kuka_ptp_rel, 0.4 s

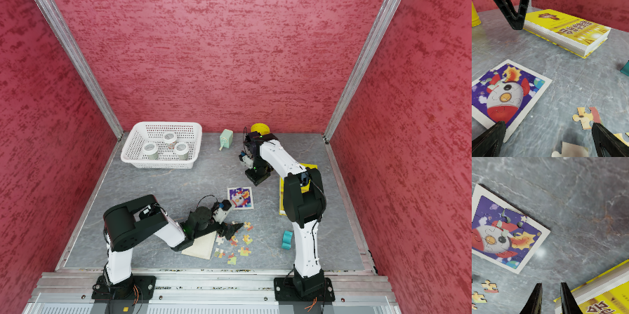R joints 20 121 104 -73 0 -19, 381 -162 83, -1 0 -100, 64 -77 0, 18. L joints -55 114 32 60 4 -3, 251 -66 30, 49 -79 -38, -84 -55 6, 93. Camera -118 -66 866, 63 0 -78, 1 -100 1

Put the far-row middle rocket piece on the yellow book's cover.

R: PTP_REL {A1 3.76, A2 1.50, A3 -3.69, A4 5.71, A5 -0.53, A6 16.28}
R: GRIP(17.2)
L: PTP_REL {A1 0.11, A2 0.54, A3 0.00, A4 -0.81, A5 0.17, A6 0.08}
L: GRIP(93.1)
